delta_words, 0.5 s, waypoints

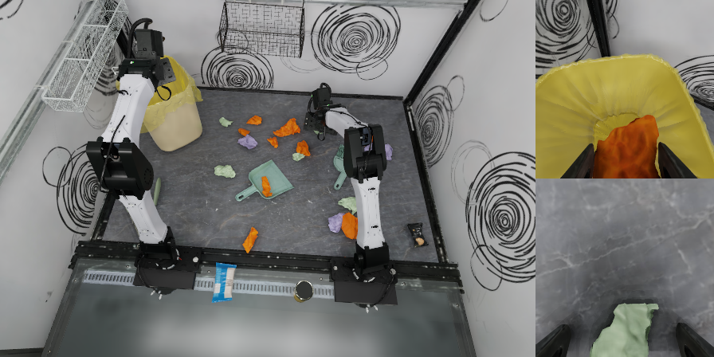R 220 931 752, 10 87 49, 98 0 -21, 86. L -346 642 722, -31 65 70, 91 -1 41, 49. Camera 945, 1 88 48, 100 -1 0

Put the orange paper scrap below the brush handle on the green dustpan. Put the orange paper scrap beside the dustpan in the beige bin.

R down 2 tipaway 0 close 60 L right 3 up 8 near 1 tipleft 1 open 44
